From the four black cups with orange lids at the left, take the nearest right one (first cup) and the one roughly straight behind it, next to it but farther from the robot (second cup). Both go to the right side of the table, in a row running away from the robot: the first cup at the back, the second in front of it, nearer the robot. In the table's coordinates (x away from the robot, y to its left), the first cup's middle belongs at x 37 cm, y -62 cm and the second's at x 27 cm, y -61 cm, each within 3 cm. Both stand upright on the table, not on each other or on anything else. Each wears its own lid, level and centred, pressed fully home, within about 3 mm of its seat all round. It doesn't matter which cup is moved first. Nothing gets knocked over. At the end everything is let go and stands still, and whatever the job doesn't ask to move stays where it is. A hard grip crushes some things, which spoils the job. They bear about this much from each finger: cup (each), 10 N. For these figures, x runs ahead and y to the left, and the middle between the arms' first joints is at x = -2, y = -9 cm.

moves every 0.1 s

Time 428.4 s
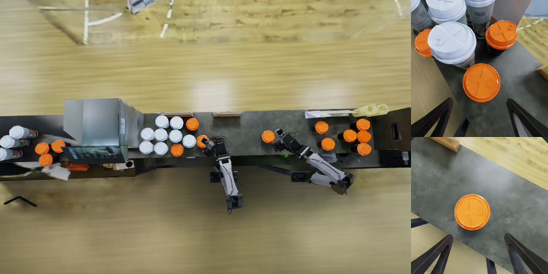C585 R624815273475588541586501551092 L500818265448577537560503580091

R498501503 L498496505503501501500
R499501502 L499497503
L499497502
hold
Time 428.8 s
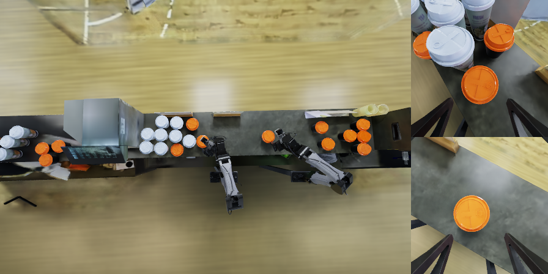C585 R624816273476587542586499551092 L500818266448576538561502579091

hold
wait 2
R494504499 L498503500
R489508498 L497507501
R484517501 L494516503
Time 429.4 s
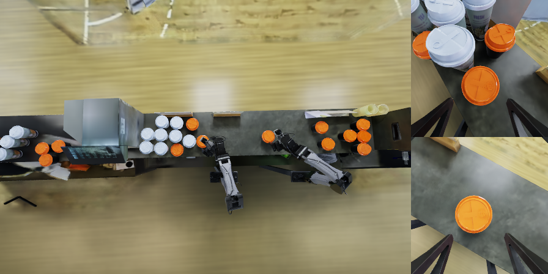C585 R622818273476588542586499551092 L499819266447576539561502579091

R483522505 L493520506
R489517507 L494517507
R492517509 L494517509
R494515509 L493516510
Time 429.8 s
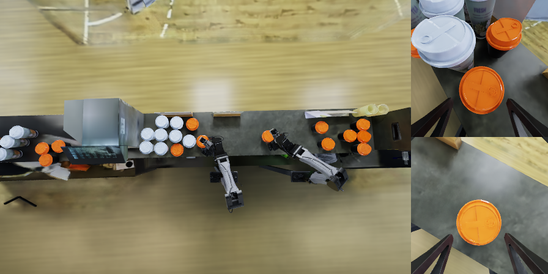C585 R617823275476587542586499551092 L497824267447576538560502580091

R496517509 L492518509
R499514506 L495513508
R500511506 L496509509
R499509507 L495507509
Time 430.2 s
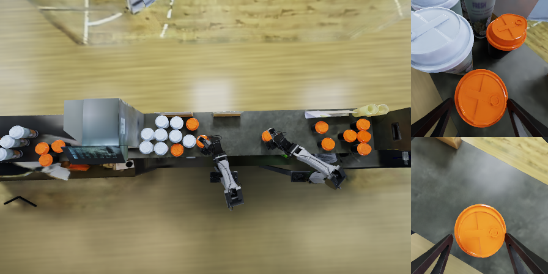C585 R616827276475587542586500551092 L495828269447575539561501580091

R499510508 L494509507
R499510508 L494510506
R499506507 L497509505
R498503508 L497509505
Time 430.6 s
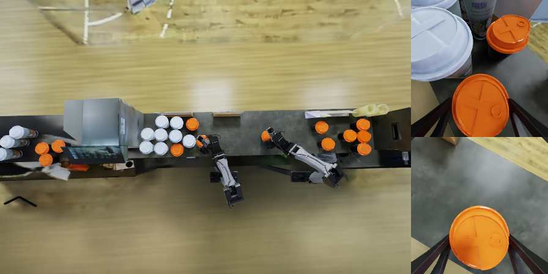C585 R615830277476588542586499551092 L493829270447575539561501580091

R498501509 L496509505
R498501509 L496509504
R498498509 L498507503
R498496509 L500505502
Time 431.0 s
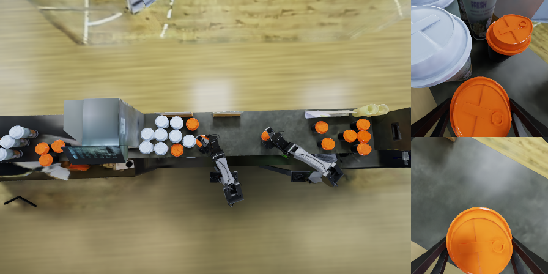C585 R615832277477588541586499551092 L492830271447575540561501580091

R498494509 L500505502
R498494508 L500505501
R499494508 L501505501
R499494508 L501504500
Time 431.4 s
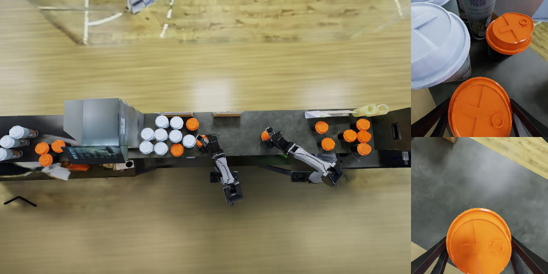C585 R615831278477588542586499551092 L492831271447575539561501579091

R499495507 L500503500
R499497503 L500501501
hold
R499501499
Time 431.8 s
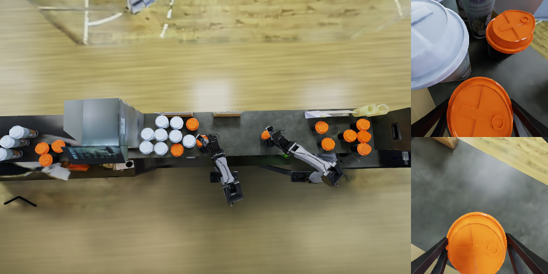C585 R615830280476587543586499550092 L492831272448576539561502579091

R499501498
R499501499
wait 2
R500500499500499500493 L500500500500500500494
R500500500500499500493 L500499500500500500494
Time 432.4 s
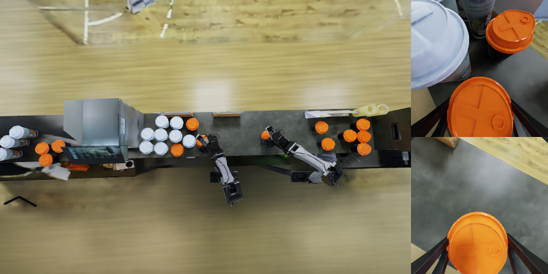C585 R614830280476587542586499551088 L492831272448576539561502579088

hold
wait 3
R501494500 L501496500
R502488500 L502492500
R505476500 L506486500
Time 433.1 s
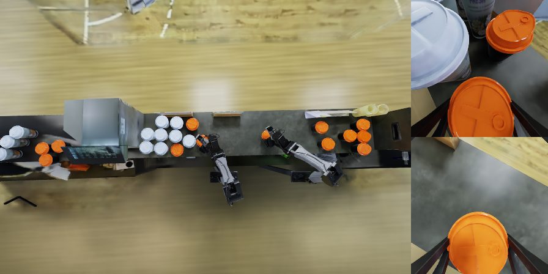C585 R614830280476587542586499552087 L492831271448576538561502579087

R509467499 L509480501
R514463497 L515473501
R518461495 L521468502
R518464493 L521470499502497501500
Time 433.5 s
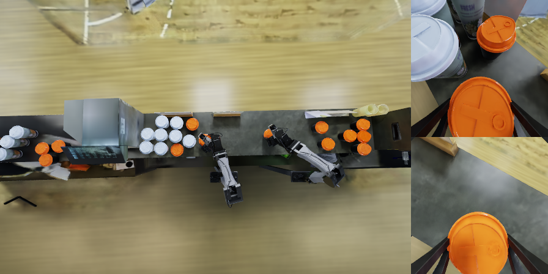C585 R617822282476587543586499551087 L498826274450577541564501577087

R517469493 L518474495501495501500
R512478492 L511481492500494501500
R508484492 L507484492500494501500
R505486493 L504485493501494502500
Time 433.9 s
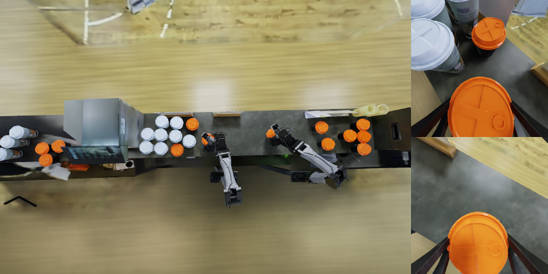C585 R620819281477588542586498551087 L503823273451578539564502577087

R504486494 L502485495502495502500
R503485495 L500486497502495502500
R502486496 L498486497503495503500
R501490498 L497487498503496503500
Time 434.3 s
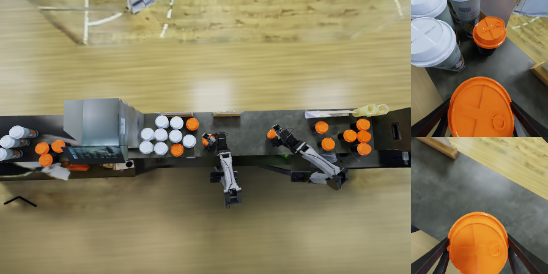C585 R620816280476587542586499551087 L504822273450578538563502578087

R501497499 L498488498503497503500
L497488498502497502500
R500502499 L498489498502497502500
L498493499502498501500
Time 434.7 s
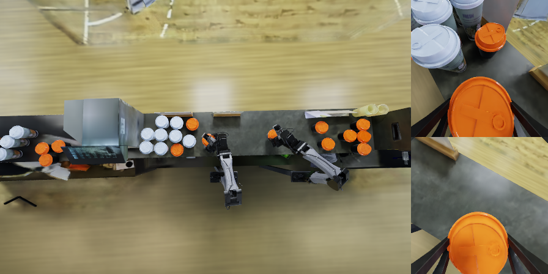C585 R621815280476587542586499552087 L503819272448576539561501579087

L500498499
hold
hold
hold
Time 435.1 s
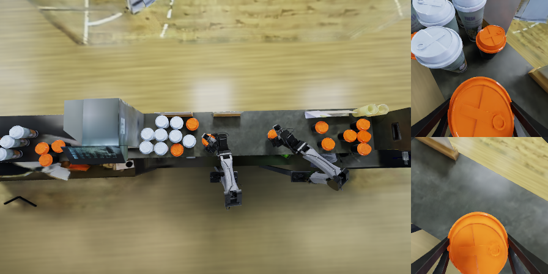C585 R621815280476587542586499552087 L503818272447576539560501580087

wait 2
R507498500500502500500 L507501500499502500500
R514496501500504500500 L513500501499504500500
R527490501500507500500 L524499501499507500500
R539486500499509500500 L529496501500508500500
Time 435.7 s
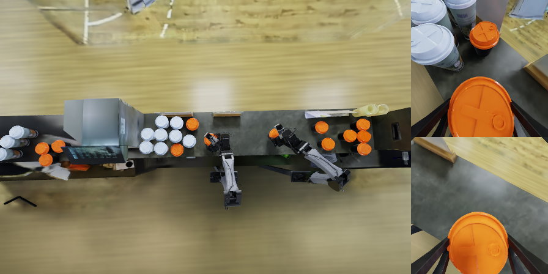C585 R624812281476586544587499549087 L509818273450576542566502576087

R554484498498512499500 L539494501500510500500
R563485495497514498500 L544494501500511500500
R572487493496516498500 L553493502500513500500
R577489492496517498500 L558491502500514500500
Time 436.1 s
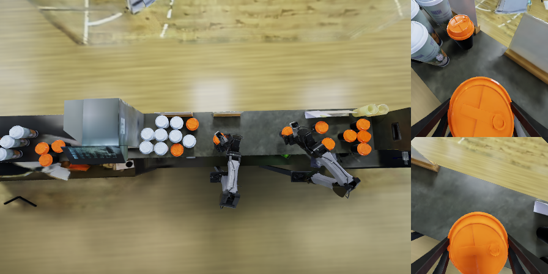C585 R644802283482585550594500533087 L526817275458576550578501563087

R581492491495517497500 L562491503500515500500
R580494491495516497500 L563494503500514501500
R579498491494519498500 L562498503498516502500
R578500490494522498500 L562500503498519502500
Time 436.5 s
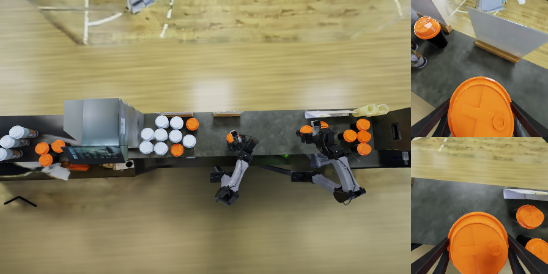C585 R672796284495585552600500509087 L550814276472575559590500543087

R576502490494524499500 L562499504499522502500
R576502492495525500500 L564499506499524502500
R576502494497525500500 L568500508500526502500
R576500497498525500500 L573500511500529501500
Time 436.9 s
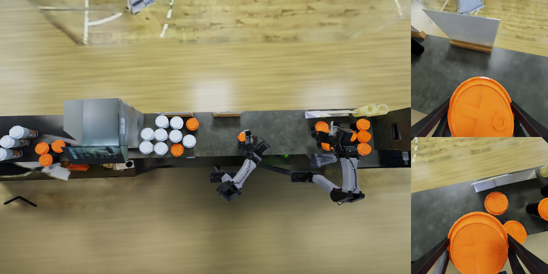C585 R699796281512587548597499477087 L570813276485575564598502520087

R575499500499525500500 L576501511500531500500
R576500503499525500500 L579501511499532499500
R574513505498525501500 L578502510499532499500
R573523505498525501500 L578502509499532499500
